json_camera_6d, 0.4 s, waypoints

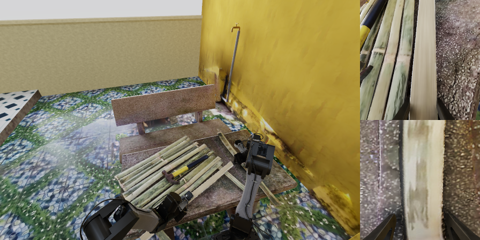R 399 269 1131, -16 51 85, 94 -18 29, 69. L 17 434 876, 48 13 87, 62 64 -44, 32. Camera 901, 0 -81 -59
{"right": {"position": [0.399, 0.269, 1.131], "rotation": [-0.303, -0.843, 0.445, 0.939, -0.185, 0.291], "gripper": 0.069}, "left": {"position": [0.017, 0.434, 0.876], "rotation": [0.617, -0.754, -0.224, 0.624, 0.643, -0.445], "gripper": 0.032}}

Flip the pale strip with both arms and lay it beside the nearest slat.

{"right": {"position": [0.398, 0.265, 1.138], "rotation": [-0.302, -0.851, 0.429, 0.942, -0.197, 0.272], "gripper": 0.069}, "left": {"position": [0.017, 0.436, 0.879], "rotation": [0.619, -0.752, -0.224, 0.626, 0.646, -0.437], "gripper": 0.000}}
